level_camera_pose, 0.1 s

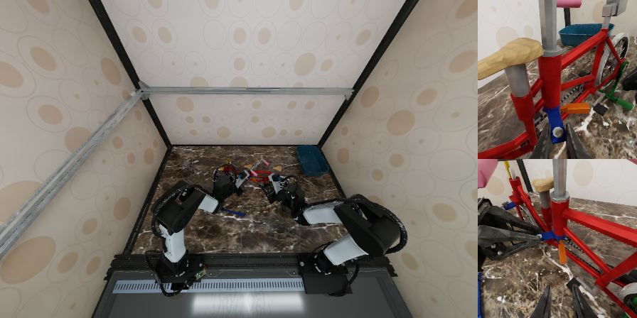R 141 684 388, -65 31 69, 75 14 65, 23. L 48 683 431, 72 24 65, 63 17 -76, 16. Camera 793, 1 76 65, 100 -1 0
R535671347435531569575514565023 L512671358572524565563517424016

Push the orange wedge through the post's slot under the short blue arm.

R535671347434531569575513565023 L512671358572524565563517424017
